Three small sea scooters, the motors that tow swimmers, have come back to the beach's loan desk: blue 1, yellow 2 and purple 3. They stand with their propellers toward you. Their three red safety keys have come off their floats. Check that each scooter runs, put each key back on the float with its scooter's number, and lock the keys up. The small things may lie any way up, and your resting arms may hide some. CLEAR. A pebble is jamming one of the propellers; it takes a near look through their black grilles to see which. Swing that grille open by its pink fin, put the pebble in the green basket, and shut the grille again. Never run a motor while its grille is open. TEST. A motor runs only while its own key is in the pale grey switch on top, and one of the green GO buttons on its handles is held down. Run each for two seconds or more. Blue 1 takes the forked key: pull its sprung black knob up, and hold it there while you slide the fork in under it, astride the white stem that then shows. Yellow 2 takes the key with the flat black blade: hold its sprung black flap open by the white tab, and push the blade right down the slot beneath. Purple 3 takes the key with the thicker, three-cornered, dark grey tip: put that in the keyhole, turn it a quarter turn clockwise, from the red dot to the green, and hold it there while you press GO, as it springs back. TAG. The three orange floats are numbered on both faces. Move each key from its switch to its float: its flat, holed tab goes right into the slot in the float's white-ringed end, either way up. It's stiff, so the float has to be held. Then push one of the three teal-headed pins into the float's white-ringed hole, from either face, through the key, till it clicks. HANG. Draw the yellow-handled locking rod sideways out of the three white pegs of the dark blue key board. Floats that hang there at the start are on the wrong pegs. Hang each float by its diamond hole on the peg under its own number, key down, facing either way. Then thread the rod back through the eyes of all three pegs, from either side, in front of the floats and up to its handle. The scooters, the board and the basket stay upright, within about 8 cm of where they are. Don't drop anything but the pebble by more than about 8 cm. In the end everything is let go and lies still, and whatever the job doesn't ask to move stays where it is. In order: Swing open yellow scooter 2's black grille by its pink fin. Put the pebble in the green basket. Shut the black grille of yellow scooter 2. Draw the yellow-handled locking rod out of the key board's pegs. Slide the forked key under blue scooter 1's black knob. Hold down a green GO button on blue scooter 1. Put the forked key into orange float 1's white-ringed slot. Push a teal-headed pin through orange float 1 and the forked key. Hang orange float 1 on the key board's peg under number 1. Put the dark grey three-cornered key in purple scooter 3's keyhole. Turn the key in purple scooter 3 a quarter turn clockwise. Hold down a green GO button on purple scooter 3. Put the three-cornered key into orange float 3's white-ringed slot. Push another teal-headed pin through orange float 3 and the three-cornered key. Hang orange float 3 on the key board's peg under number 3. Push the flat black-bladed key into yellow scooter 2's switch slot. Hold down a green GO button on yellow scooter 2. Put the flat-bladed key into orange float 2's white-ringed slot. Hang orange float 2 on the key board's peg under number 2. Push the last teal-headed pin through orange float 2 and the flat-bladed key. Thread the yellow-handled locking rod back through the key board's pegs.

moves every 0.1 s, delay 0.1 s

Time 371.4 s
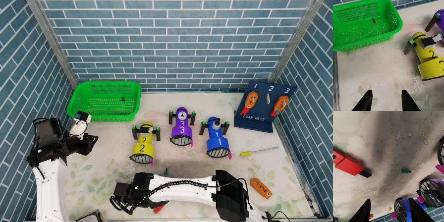C551 R493700310522588542467466588056 L424667350521568570595503469040

R511510478488486487500
R509511476487484488500
R508511478486483489500
R510509482487486490500
R509510483487485490500
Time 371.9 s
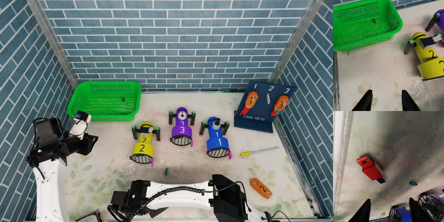C551 R490704303519592534448480583056 L424667350521568570595503469040

R510511484487485491500
R509511484488484491500
R512510486490487491500
R511507488491488492500
R511507490491489493500
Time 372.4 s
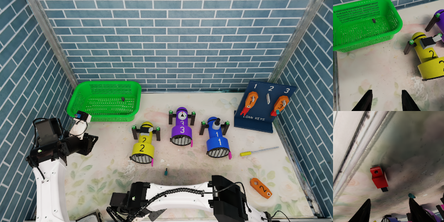C551 R488706300515595528436488576056 L424667350521568570595503469040

R510506491491489493500
R509506491491489494500
R509505492491490494500
R512504494493492493500
R515503496495495493500
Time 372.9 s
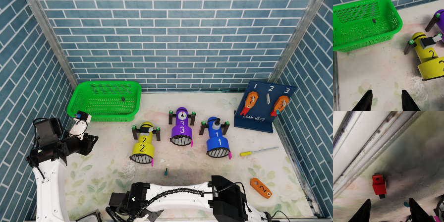C551 R485707298510597523428491569056 L424667350521568570595503469040

R517503497496497492500
R518503497496499492500
R519503497497499492500
R519502498497500492500
R518502498497500492500
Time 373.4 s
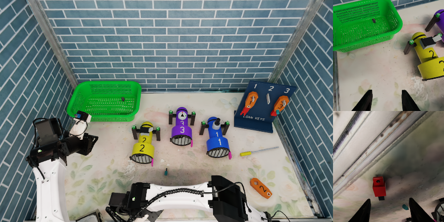C551 R485708298510597522426493566056 L424667350521568570595503469040

R513499498498500494500
R509499498499500496500
R505499500
R502500500
R501500500
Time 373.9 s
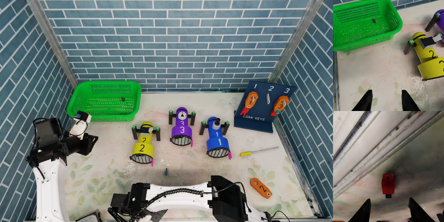C551 R488708297516597520425499566056 L424667350521568570595503469040

hold
hold
hold
hold
R500504502
R502509503
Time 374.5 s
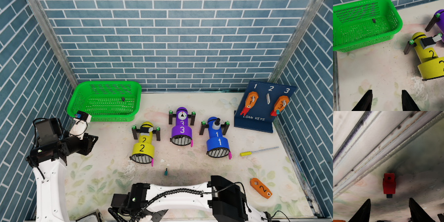C551 R489708296516597520425499566056 L424667350521568570595503469040

R502513504
R500513506
R497510506500500504500
R495508506500499505500
R494506505500499505500
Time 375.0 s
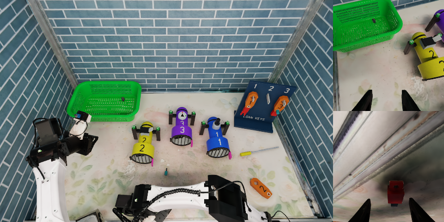C551 R492715297520596519425502566056 L424667350521568570595503469040

R493504504500499505500
R493503503501499505500
R493503503501500504500
R494503503501500504500
R494501504501500504500
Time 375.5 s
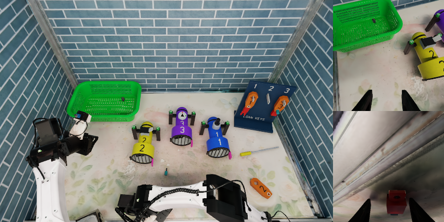C551 R492718298518596519425501566056 L424667350521568570595503469040

R495500503500500503500
R495499503
R495499503
R495499503
R495499503
R495499503
R496499502
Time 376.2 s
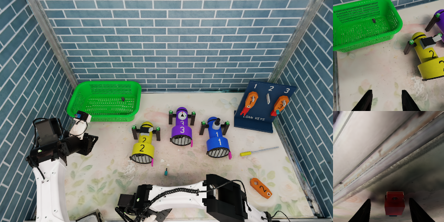C551 R492718299517597519425500566056 L424667350521568570595503469040

R497499500
hold
hold
R499499499500499501460 L503499502497497498500
R499499499500499501460 L506499503493494495500
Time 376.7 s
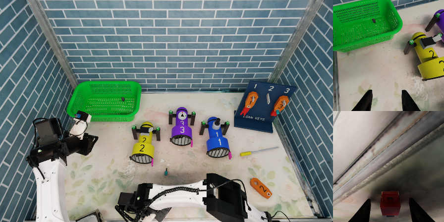C551 R491718299516597519425499566047 L424667350521569570595503469040

R500499499500500500463 L508498504491491493500
R502499499500500500478 L509496505489489492500
R502499500500500500478 L508497504489487492500
R502499500500500500478 L507498504488487492500
R502495500 L507500503488486492500
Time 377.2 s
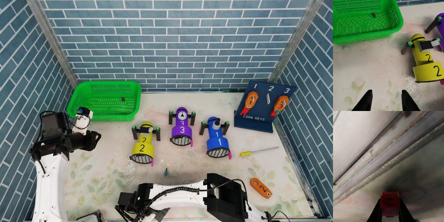C551 R491718299515597519425498566023 L428666352519575564598492480040

R501490499 L507500504487486492500
R502479500 L508501504488485492500
R502467500 L508501504488485492500
R499459505502503502490 L508502504488485493500
R499456508503505504490 L508502504488485493500
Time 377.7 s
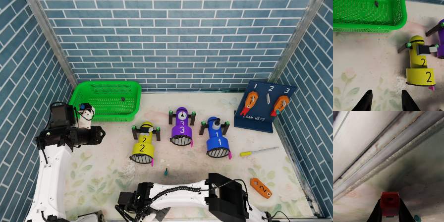C551 R491715299516597519425499566023 L431666353517581556598483494040

R501463517504510507490 L509502505488485493500
R503471524505515509490 L509503504488484493500
R503476532507519512490 L510503505488484494500
R502480535508521514490 L510503505488484494500
R499484535509522515490 L510503505488484495500
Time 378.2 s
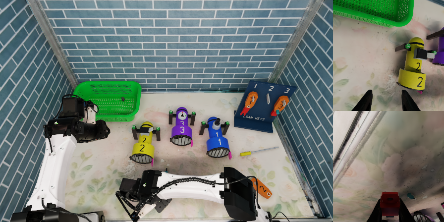C551 R492703306508597521435489575023 L436667355516587547596475513040

R495484535509522517490 L510504505488484495500
R493485536509523518490 L511504505488484495500
R494484536510523518490 L511505505488483495500
R493484536510523519490 L511505505488483496500
R493483536511523519490 L512506505488483496500
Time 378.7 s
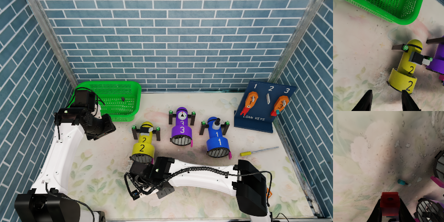C551 R494699317498596528460474588023 L441668358515591538591472531040

R493483536511523519490 L512506505489483496500
R492482537511524520490 L512506504489483496500
R493482537512524520490 L512506504489483497500
R493481537512524520490 L512506505488483497500
R493480537512524521490 L513507506488483497500
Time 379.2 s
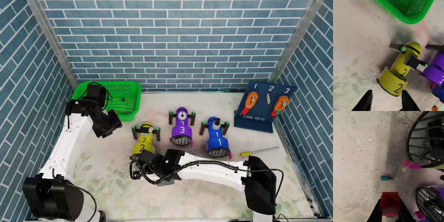C551 R495696328490592538490461591023 L447669361515594530582471550040

R493479537513524521490 L512509505488482497500
R494478537513524522490 L513509504488482498500
R494477536514524522490 L513509504488483498500
R494477536514524522490 L514509504489483498500
R494475536514524523490 L513510504488483499500
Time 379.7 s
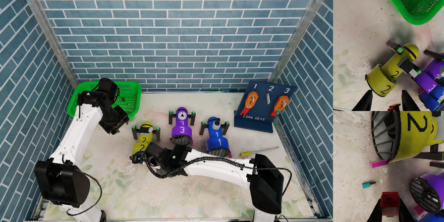C551 R496694337485585551521452585023 L453671365515596522569474567040

R495475536515524523490 L514511503488482499500
R496474535515524523490 L515511504488482498500
R496472534515523524490 L515512503488482499500
R497471534516523525490 L515512502488483499500
R498470533516523525490 L516513503488483499500
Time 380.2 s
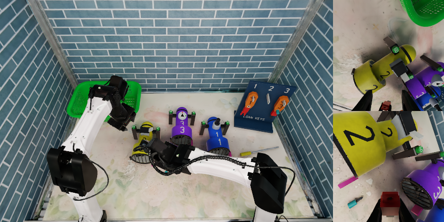C551 R497691346484574565550450570023 L459674369516598515554479581040

R498469533517524525490 L516513502488483499500
R498469532517523526490 L516514502487482499500
R500470531517523526490 L517515501487482499500
R502472530517523526490 L518516500487483499500
R503470530517523526490 L519517499487483498500
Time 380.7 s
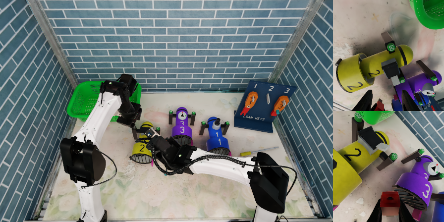C551 R497687354486561578574455549023 L466677373516598509537486592040

R503470530517523527490 L520517499487483498500
R504472530517523527490 L520518500487483499500
R506476529517523526490 L520518499487484499500
R507481528517523525490 L520518497487486500500
R508486527516522524490 L517515494489489500500
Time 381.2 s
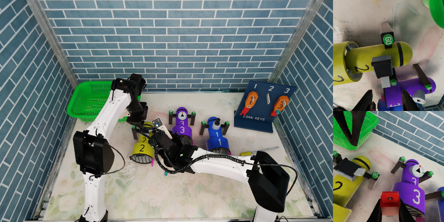C551 R499681362491545589592470524023 L473682377518598504519493598040

R508491525514520522490 L515512492490492501500
R508493522513517519490 L512510491491494501500
R507492519512515517490 L510509491493496501500
R506493516510513515490 L508510491493497502500
R506494515509512514490 L507510491493498502500
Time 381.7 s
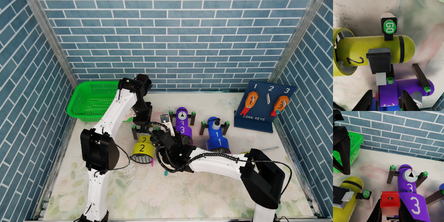C551 R501679369500532595599488504024 L478683378519598501510497599040

R506496514509512513490 L508510491493498502500
R507497514509512512490 L508510491494499502500
R505499511507510510490 L506510491494499502500
R504499509506508507490 L504509492494499502500
R503499507505506506490 L502509492494499502500
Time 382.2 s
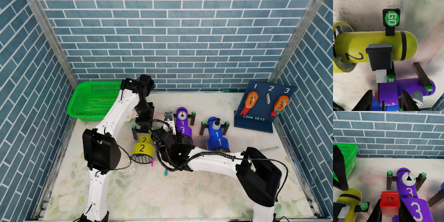C551 R502678371504527596600496497023 L480684377519598501510497600040

R502499506504505505490 L502509493494500502500
R502501505504505504490 L502509493494500502500
R502501505503505504490 L501509492494500502500
R502501504503504503490 L501508492495500502500
R502500503502503502490 L501505493496500501500
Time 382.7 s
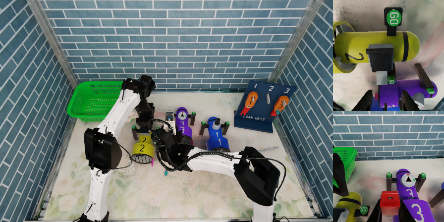C551 R502679372506525597600499494023 L480685377519598498509500600040

R501497502 L500503496
R500498501 L499502498
hold
hold
hold
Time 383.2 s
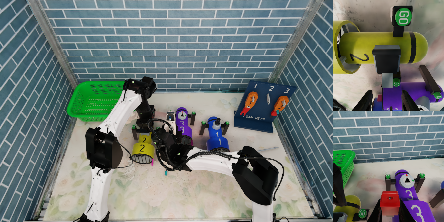C551 R503678373508523597600501491023 L481686375518598495509503600040

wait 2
L501503501501500500492
L501508501501500501492
L501511501501500501495
L501512501
L502508502
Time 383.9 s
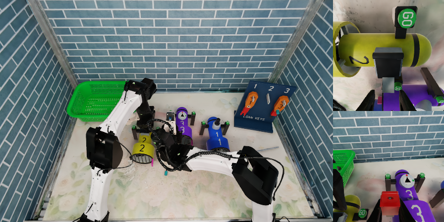C551 R503679373508523597600501491023 L480689375517598493509505599033

L503505503
L503503503503500500500
L503503503503500500500
L502502502503500500500
L501501501
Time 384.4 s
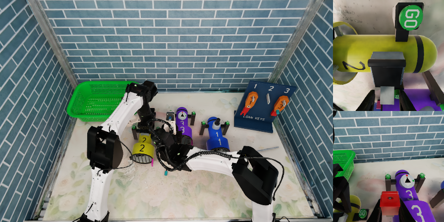C551 R503678373508523597600501491023 L481692375517598493509506599033

hold
L501497501503500500500
L501496501503500500500
L501496501
L500495501
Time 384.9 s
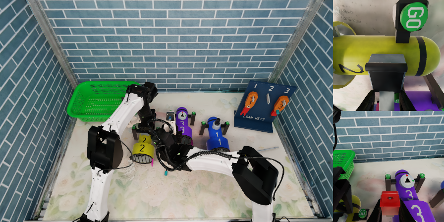C551 R503678373508524597600501491023 L481694375517598493509506599033

L499493501
L498493501
L499494501
L499497501
hold
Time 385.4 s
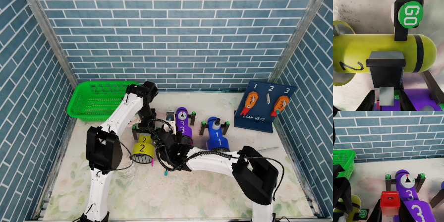C551 R503678373508524597600501491023 L481692375517598495509503600033

hold
hold
L500500500500500499481
L501500500500500499481
L501500500500500499490
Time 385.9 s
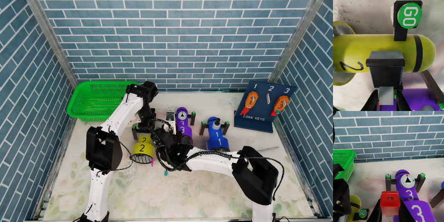C551 R503678373508524597600501491023 L481692375517598495509503600021

hold
L497492501500500492500
L493484501499500486500
L490477501499501480506
L486473500499501477500
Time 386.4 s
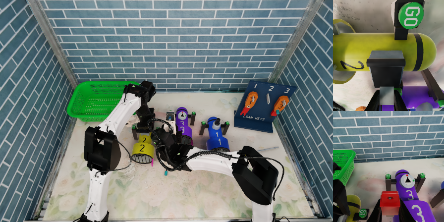C551 R503678373508524597600501491023 L481691375524597494509504600018

L480472501500501477500
L474471501500500478500
L468474501501500479500
L463477502501499480500
L460483502501498482500
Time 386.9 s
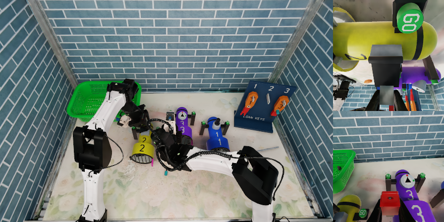C551 R503678373508524597600501491023 L478685375554584489513504599018

L461489502501498486500
L465495502501498489500
L472498502501498494500
L475501502501499496500
L476504502500499497500
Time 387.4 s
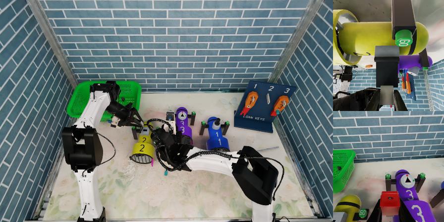C551 R503678373508524597600501491023 L469681376570570490512502599018

L476505502500499496500
L477507502500499495500
L476508503500499494500
L477510503499499494500
L480510503499500496500
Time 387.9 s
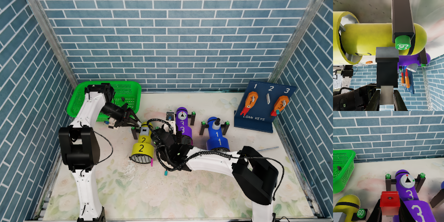C551 R503678373508524597600501491023 L466681376575565490512501599018

L482510503
L484509503
L484509502
L485509502
L485509502
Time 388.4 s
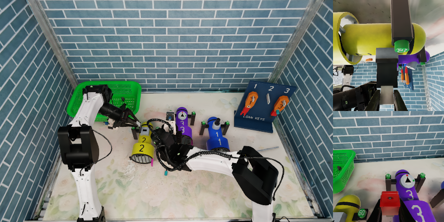C551 R503678373508524597600501491023 L465681376578562490512500599018

L485509502
L486509502
R486494497 L486509502
R472488495500499500490 L486508502
R467486494 L486508502
R463492491 L486508502
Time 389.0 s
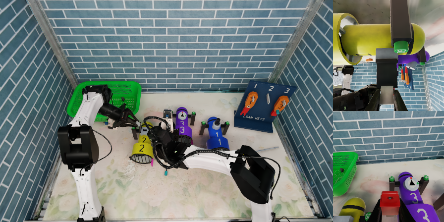C551 R498675374507523597600503492023 L465681376578562490512500599018

R462501492499500497490 L486508502
R464506495498500497490 L486508502
R468510496498501496490 L486508502
R474510497498501496490 L486508502
R478509497499502497490 L486508502
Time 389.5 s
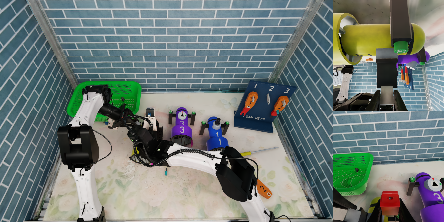C551 R481673374504523597600504495023 L465681376578562490512500599018

R483509497499502497490 L486508502
R491508496499502497490 L486508502
R495510495499502497490 L486508502
R497511495500502497490 L486508502
R495511495 L486508502
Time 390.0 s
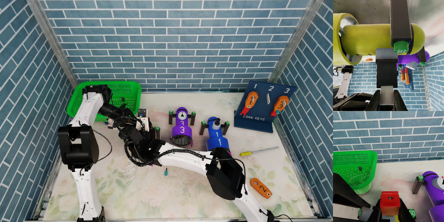C551 R475676375505524597600502494023 L465681376578562490512500599018

R494512495 L486508501
R494511495 L486508502
R494509496 L486508502
R495507496 L486508501
R496504496 L486508502
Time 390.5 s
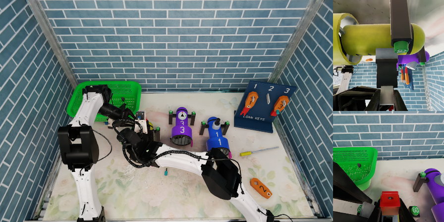C551 R474680375506525597600500494023 L465681376578562490512500599018

R497502495 L486508502
R497500496 L486508502
R498500496 L486508501
R498500496 L486508502
R500501498 L486508502
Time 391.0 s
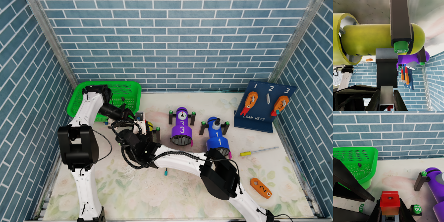C551 R473681374506524597600500493023 L465681376578562490512500599018

L486508501
L486508502
L486508502
L486508502
L486508502
L486508501
R501503500 L483509502
R501505500 L481510502
R501506500499500499490 L478511502
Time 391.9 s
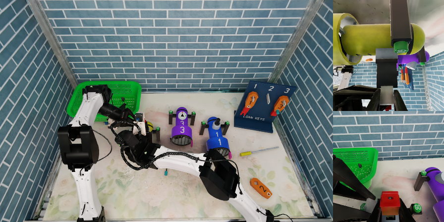C551 R472680373507523597600501493023 L465681376578562490512500599018

R501508500 L476512502499499503500
R501508499 L477512502499499503500
R502506500 L479512502499499504500
R502505499 L480512503499499504500
R502504499 L480512503498499504500
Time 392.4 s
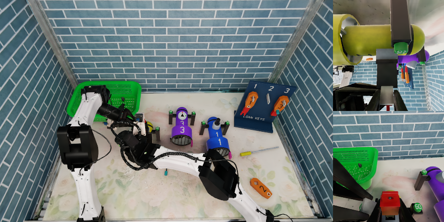C551 R472681373507524597600501493023 L464681376579561490512500599018

R502504499 L481512503498499504500
R501503499 L481512503498499504500
R501502500 L481512503499499504500
L481512502499499504500
L481512502499499504500
L481512502499499504500
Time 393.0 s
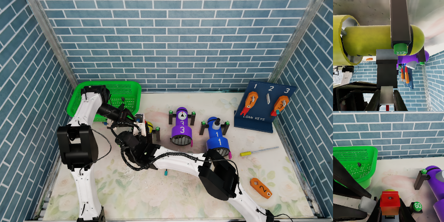C551 R473682373507524597600500493024 L464682376579561490512500599018

L481512502498499504500
L481512502498499504500
R500501500499500499490 L482512502498499504500
R500503500 L482512502499499504500
R500504500 L482512502499499504500
R499504501500500499490 L482512502498499504500
R499505501 L482512502498499504500
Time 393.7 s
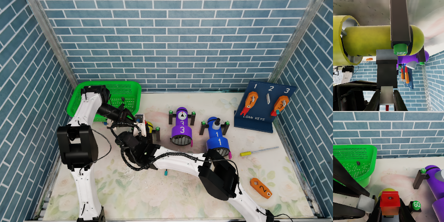C551 R473683373508525597600499492024 L464682376578561490512500599018

R499507501 L482512502498499504500
R499506501 L482512502498499504500
R499506501 L482511502499499504500
R499506501 L482512502498499504500
R499506501 L482512502498499504500
R499506501 L482512502498499504500
R499505501 L482512502498499504500
R500503500 L482512502498499504500
R500502500 L482511502499499504500
L482511502498499504500
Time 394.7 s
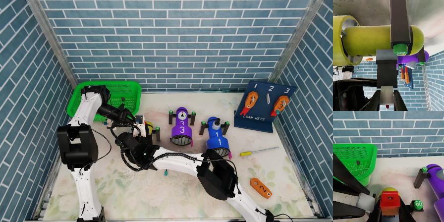C551 R473685373508525597600499492024 L464682376578561490512500599018

L482512502498499504500
L482511502498499504500
R500505499499499499490 L482511502498499504500
R500511499498499499490 L482511502498499504500
R500520498497499498490 L482511502498499504500
R500527498497499498490 L482511502498499504500
R500526498497499498490 L482511502498499504500
R500525498497499498490 L482511502498499504500
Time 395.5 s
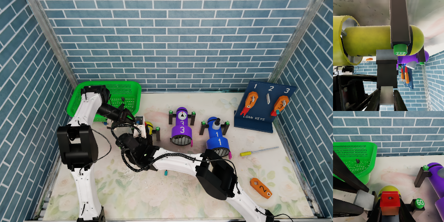C551 R473687373507525597600498493024 L464682377578561490512500599018

R500523498497499498490 L482511502498499504500
R500524498497499498490 L482511502498499504500
R500524498497499498490 L482511502498499504500
R500523498497498497490 L482511502498499504500
R500523498497498497490 L482511502498499504500
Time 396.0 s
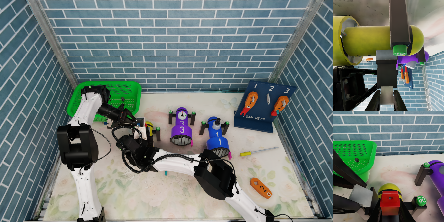C551 R473689373508524597600499492023 L464682377579561491512500599018

R499518498497499498490 L482511502498499504500
R499514498497499498490 L482511502498499504500
R499510499498499499490 L482511502498499504500
R499507500499499500490 L481511502498499504500
R499507500 L481511502498499504500
R499507499 L482511502498499504500
R499507499 L482511502498499504500
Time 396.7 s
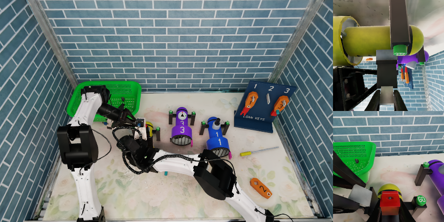C551 R473689373508523597600500491023 L464682377579561491512500599018

R499507499 L482511502498499504500
R499507499 L482511502498499504500
R499507499 L482511502498499504500
R498507499 L482511502498499504500
R499507500 L482511502498499504500
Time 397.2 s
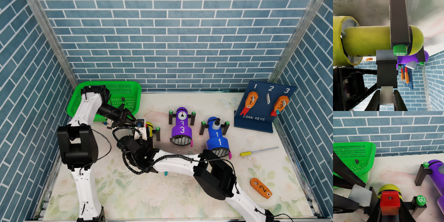C551 R473689373508523597600501491023 L464682377579561491512500599018

R499507500 L482511502498499504500
R499506499 L482511502498499504500
R500503499499500499490 L481509501499499504514
R501500500500500500490 L480506501499499503513
L479500497501502504508
L486492491503506504500
